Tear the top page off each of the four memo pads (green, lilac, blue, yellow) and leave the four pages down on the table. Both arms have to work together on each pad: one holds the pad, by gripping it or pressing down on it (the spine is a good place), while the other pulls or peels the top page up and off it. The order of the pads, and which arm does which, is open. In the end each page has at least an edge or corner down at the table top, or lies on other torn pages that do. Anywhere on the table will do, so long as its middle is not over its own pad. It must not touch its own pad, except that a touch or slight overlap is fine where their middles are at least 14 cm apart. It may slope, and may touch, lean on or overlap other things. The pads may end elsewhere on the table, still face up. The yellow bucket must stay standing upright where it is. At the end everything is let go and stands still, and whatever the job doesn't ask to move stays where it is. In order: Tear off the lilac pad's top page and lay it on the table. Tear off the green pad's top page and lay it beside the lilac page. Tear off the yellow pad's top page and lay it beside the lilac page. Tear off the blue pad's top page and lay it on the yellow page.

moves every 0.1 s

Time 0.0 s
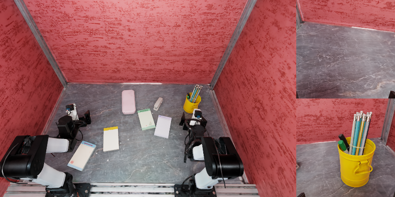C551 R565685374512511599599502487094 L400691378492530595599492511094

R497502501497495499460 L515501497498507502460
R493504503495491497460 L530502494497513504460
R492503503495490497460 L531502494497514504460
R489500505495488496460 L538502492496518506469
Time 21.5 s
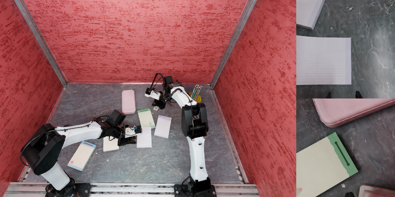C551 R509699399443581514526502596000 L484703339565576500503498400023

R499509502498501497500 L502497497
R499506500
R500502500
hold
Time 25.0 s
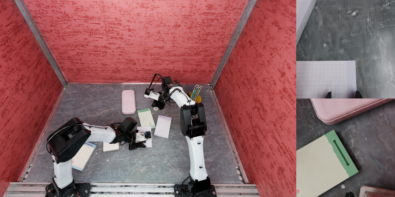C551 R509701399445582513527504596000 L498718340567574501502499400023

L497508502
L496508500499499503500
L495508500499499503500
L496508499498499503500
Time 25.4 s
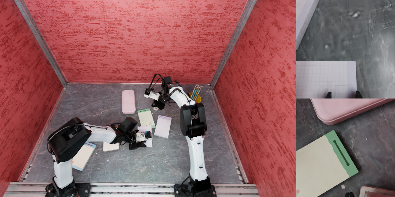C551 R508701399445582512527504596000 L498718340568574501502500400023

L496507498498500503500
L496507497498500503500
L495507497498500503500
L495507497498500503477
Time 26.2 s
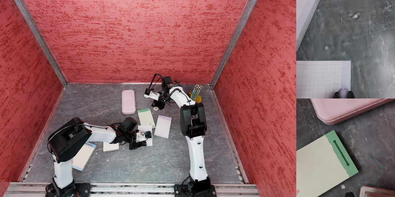C551 R508701399445582512527504596000 L499718340568573501502500400008

L495507498499499503492
L495507498499499503492
L494508497498499504492
L494507498498499504492
L495507498498500504492
L495506498499500503492
L495506498499500503492
L495506498499499503492
L495506498498499503492
L496495500499500503492
L496483503499500503492
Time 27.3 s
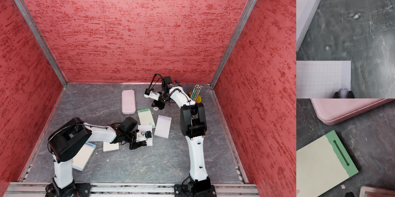C551 R508701399445582512527504596000 L499718341568574501502500400008

L496472505499500503492
L497461507
L497449507
L499438507503501496492
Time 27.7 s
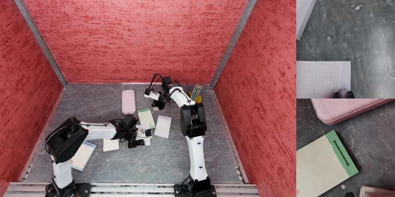C551 R508701399445582512527504596000 L495715341560580498505494400008

L500427505505502493492
L499422501505502492492
L494448492505502492492
L491475483505503493492
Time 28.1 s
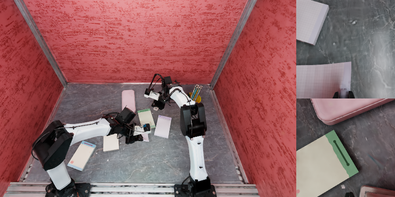C551 R508701399445582512527504596000 L493701340561579500505495400008

L491494482504503493492
L497505480504503493492
L507502484507502490492
L514498485509502488492
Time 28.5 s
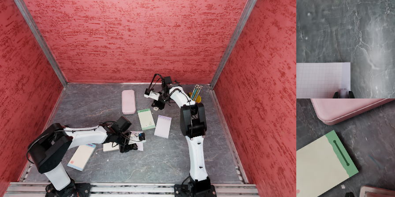C551 R508701399445582512527504596000 L486713330556583496505491401008

L518488492509502487492
L520483498509501487492
L521481501509501486492
L519484497508501487492
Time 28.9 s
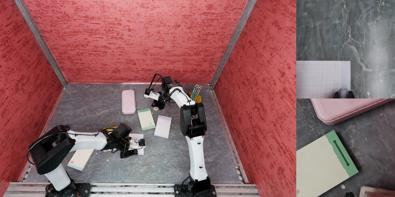C551 R508701399445582512527504596000 L487716327558581498505494400008

L516486496506501489492
L513488495505501491492
L511489495504501492492
L509491493503502493492
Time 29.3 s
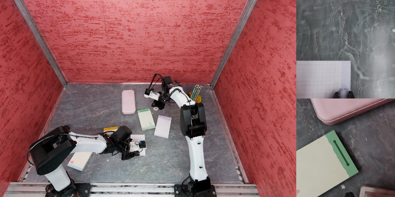C551 R508701399445582513527504596000 L489717326562578501505498400008

L507493493502502494492
L506495491501502495492
L505496491501502496492
L505496491500502497492
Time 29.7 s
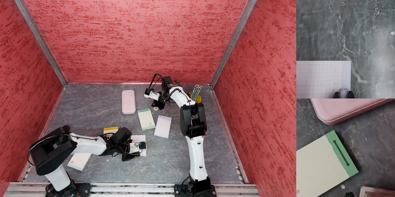C551 R508701399445582513527504596000 L489717325564577502505499400008

L503495492
L503495493
L502495493
L502495493
L502495493
L502495494
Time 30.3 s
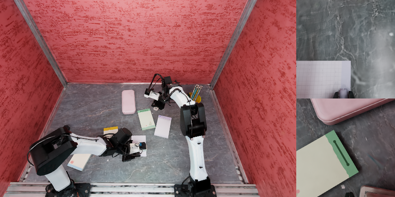C551 R508701399445582513527504596000 L490717324564577502504499400008

L502496495
L501496495
L501496495
L501496497
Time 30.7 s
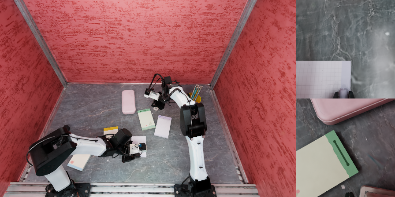C551 R508701399445582513527504596000 L490717323564577501504499400008

L502496499
L502496501
L502496501
L502496502
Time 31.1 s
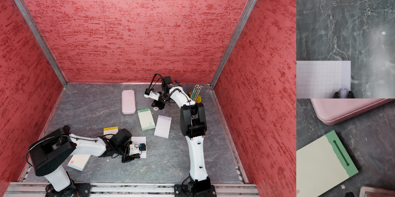C551 R508701399445582513527504596000 L490717322564577500503498400008

L502496503
L503496503
L503496503
L503482506502497498516
L503467509502495498516
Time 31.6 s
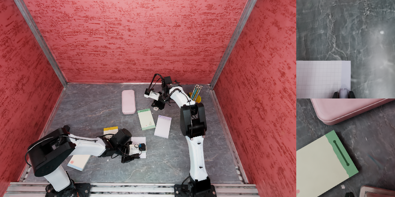C551 R508701399445582513527504596000 L489716322564577500503497400016

L503463511502494498514
L505462523503493498500
L503467533502492500500
L501475533501492501500
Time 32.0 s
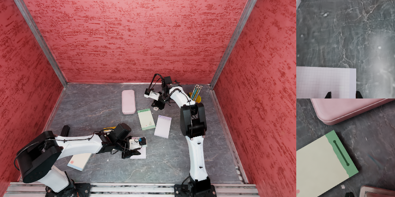C551 R508701399445582513527504596000 L491705326566575503508498400023

L499481541501492501500
L498489544501492501500
L499493550501493501500
L500499551501494501500
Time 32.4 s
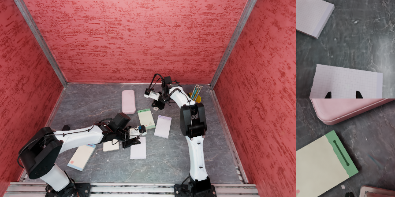C551 R508701399445582513527504596000 L490700340565576509517497402023

L501501550501495501500
L502501547502496500500
L502500536
L502500532502499499500
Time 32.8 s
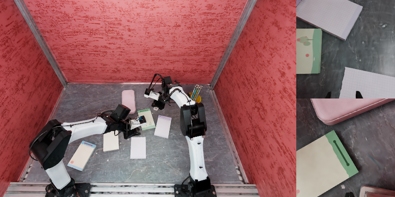C551 R508701399445582513527504596000 L489701352563576513523497403023

L503501529502499499500
L503501529
L503501527502499499500
L502500523
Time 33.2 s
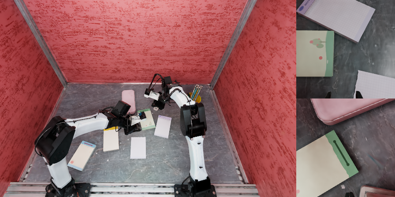C551 R508701399445582513527504596000 L489701358563576514525497403023

L502500521502499499500
L502501519
L502501518
L502501518
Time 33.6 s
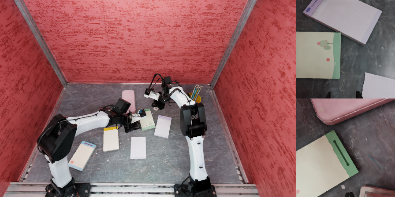C551 R508701399445582513527504596000 L489701361563576515526497403023

L502501519502499499500
L502501516
L502502513
L502501511
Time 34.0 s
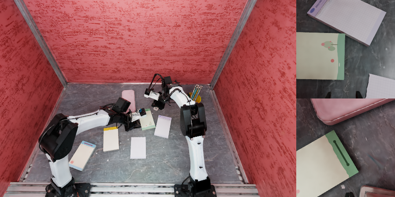C551 R508701399445582513527504596000 L489701363563576515527497404023

L502501511
L502501511
L502501511
L502501510
L502499507
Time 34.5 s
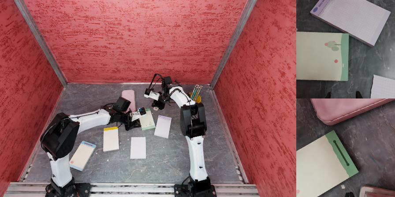C551 R508701399445582513527504596000 L489702365563576516527497404023

L502498504
L502497502
L501498501
hold
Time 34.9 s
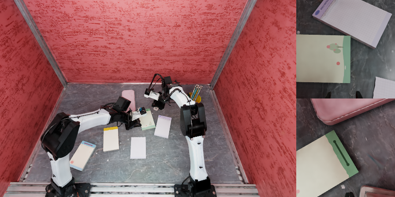C551 R508701399445582513527504596000 L490701366563576516527498404023

hold
hold
R489507501 L513507502500501501500
R478513503 L526514504
R479513503 L524513504
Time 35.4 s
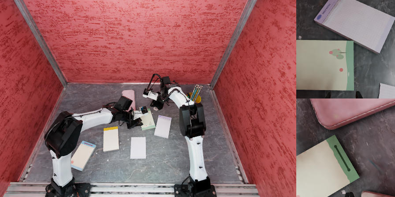C551 R505701399444582513526503597000 L493703368564575516525499403023

R478520504 L527517501499501501500
R482521505 L525516501
R487518508 L523513505
R491519507 L517517502
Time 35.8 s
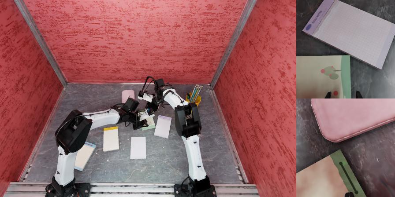C551 R498706399443581511525504597000 L501707368565575514523498403023

R495519507 L511518501
R499520506501502498500 L509518502
R501519505500502498500 L507514502
R503520502499502497500 L505510501
